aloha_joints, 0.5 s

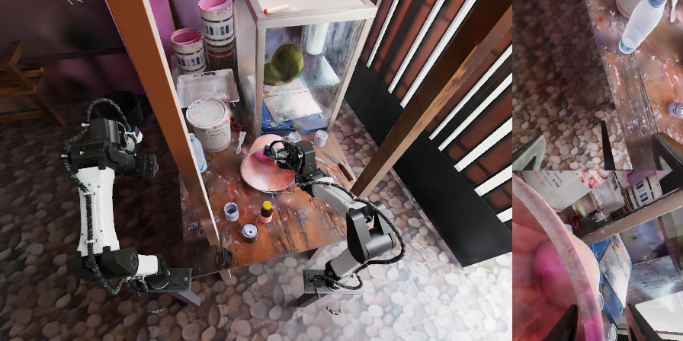R joints 23 90 58 13 0 -61, 451 -122 216, 87 36 -34, 46 -34 82, 43. L joints 12 78 99 -83 7 12, 281 348 304, 48 -3 -88, -3 -100 1, 94. Camera -172 -15 973, 56 -1 -83, 1 -100 2
[0.209, 1.356, 1.725, -1.451, 0.126, 0.206, 1.00, 0.397, 1.576, 1.009, 0.223, -0.002, -1.062, 0.46]

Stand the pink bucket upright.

[0.209, 1.356, 1.725, -1.451, 0.126, 0.206, 1.00, 0.394, 1.592, 1.004, 0.250, -0.005, -1.063, 0.32]
